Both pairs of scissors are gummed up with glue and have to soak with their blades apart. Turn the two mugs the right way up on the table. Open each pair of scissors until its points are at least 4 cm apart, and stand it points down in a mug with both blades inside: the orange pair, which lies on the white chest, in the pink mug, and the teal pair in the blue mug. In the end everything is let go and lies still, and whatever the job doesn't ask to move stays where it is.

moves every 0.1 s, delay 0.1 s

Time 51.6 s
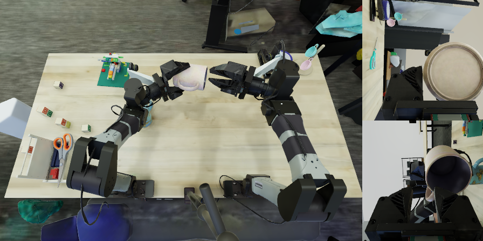C570 R527636341409508540508600499037 L512650352587496550492401506089

R480505518499504501500
R483503517500504501500
R491500514500504501500
R497498511501503501500
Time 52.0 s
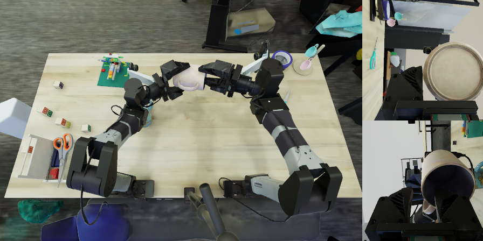C570 R519638344409509540508600497037 L512650352587496550492401506089

R501496509501503501464
R501496507501502501464
R501497506500501501486
R501497505499501501490
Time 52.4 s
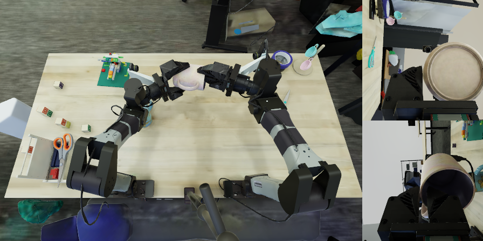C570 R518639346409508542508600498011 L513650352587496550490401508089

R501497504499501501490 L500500501502499502490
R501496503499501501490 L500500500503500502490
R501496503 L500499500503500502490
R501496503 L500499500503500502490
